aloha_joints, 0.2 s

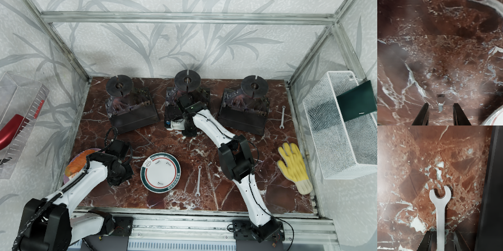R joints 33 143 123 -59 -7 -58, 428 -4 15, 8 19 -98, 100 1 8, 25. L joints -13 81 40 -50 -1 -44, 192 259 32, -1 1 -100, 51 -86 -1, 27. Camera 28 -32 927, 43 2 -90, 3 -100 -1
[-0.219, 1.405, 0.701, -0.868, -0.025, -0.760, 0.29, 0.575, 2.504, 2.139, -1.036, -0.116, -1.012, 0.27]

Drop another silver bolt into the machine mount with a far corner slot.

[-0.217, 1.437, 0.663, -0.793, -0.026, -0.752, 0.30, 0.578, 2.503, 2.170, -1.088, -0.099, -1.011, 0.28]
